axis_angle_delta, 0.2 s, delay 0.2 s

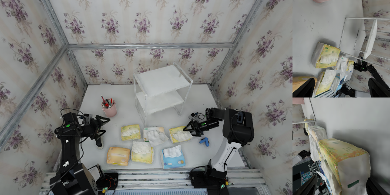R 266 -233 44, -6 83 -56, -2 -56 -83, 79. L 249 280 170, 54 -64 -55, 37 -41 83, 86. Camera -126 58 874, 64 -2 -77, -2 -100 1

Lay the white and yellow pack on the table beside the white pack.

right position: 2.3 -2.6 6.7; rotation: 0.53 -0.35 -0.77 10.6; gripper: 7.9
left position: 0.0 0.0 0.0; rotation: 0.06 -0.91 -0.41 0.1; gripper: 8.6
